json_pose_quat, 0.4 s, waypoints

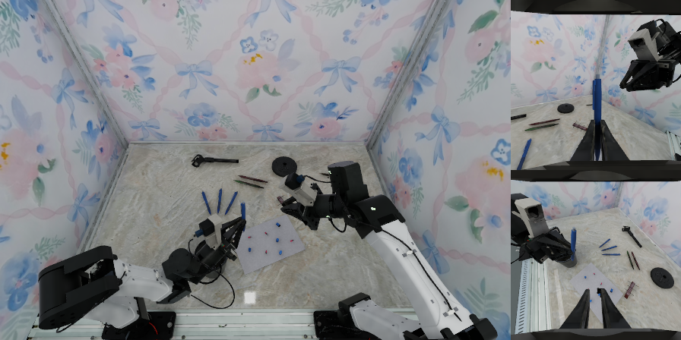R 234 -112 288, 32 75 -57, 93 -37 3, 17. L 215 10 238, 69 -68 24, -72 -67 19, 9. Camera -126 -18 888, 63 -1 -78, -1 -100 1
{"right": {"position": [0.234, -0.112, 0.288], "rotation": [0.246, -0.730, -0.504, -0.391], "gripper": 0.017}, "left": {"position": [0.215, 0.010, 0.238], "rotation": [0.369, 0.593, -0.176, 0.694], "gripper": 0.009}}

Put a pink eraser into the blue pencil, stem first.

{"right": {"position": [0.244, -0.159, 0.180], "rotation": [0.151, -0.674, -0.691, -0.212], "gripper": 0.018}, "left": {"gripper": 0.000}}
